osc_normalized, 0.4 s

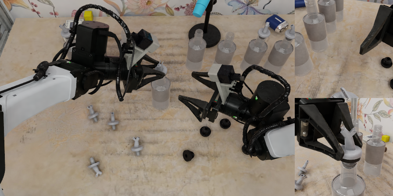R 367 -70 146, 46 89 0, 89 -46 0, 74. L 407 9 164, 25 -89 -38, -96 -27 1, 31. Camera -8 0 705, 52 5 -85, 3 -100 -4

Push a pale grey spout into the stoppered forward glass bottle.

[0.000, 0.000, 0.000, 0.000, 0.000, 0.000, -0.65, 0.003, -0.002, -0.006, 0.000, 0.000, 0.000, 0.73]
